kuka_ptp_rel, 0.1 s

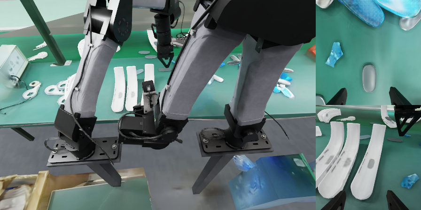R joints 92 101 31 -1 70 69, 145 27 50, 93 14 -34, 15 -99 2, 62. L joints -34 138 122 -69 6 60, 393 -57 50, 0 -11 -99, -100 8 0, 61. Camera -203 4 458, 64 -1 -77, -5 -100 -3

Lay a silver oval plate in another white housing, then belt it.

R: PTP_REL {A1 0.10, A2 0.41, A3 0.16, A4 -0.98, A5 0.39, A6 0.10}
R: GRIP(62.5)
L: PTP_REL {A1 -0.02, A2 0.06, A3 0.07, A4 -0.02, A5 -0.03, A6 -0.02}
L: GRIP(60.9)
